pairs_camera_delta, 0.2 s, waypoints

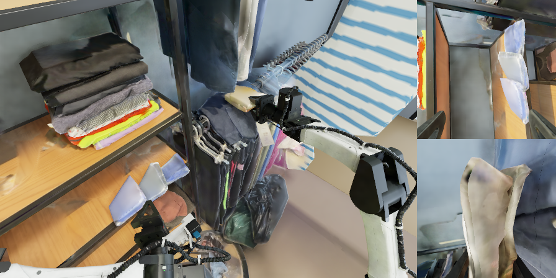R 175 -147 786, -52 -44 73, 12 81 57, 43. L -146 210 528, -23 -51 83, 19 81 55, 94. Camera 727, 0 -66 -75

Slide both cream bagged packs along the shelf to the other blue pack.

R: position x=+10 y=-8 z=-54 rotation rx=+7.0 ry=-4.6 rz=+1.3 grip=-41 | L: position x=+0 y=+0 z=+0 rotation rx=+0.0 ry=-0.1 rz=+0.0 grip=+1
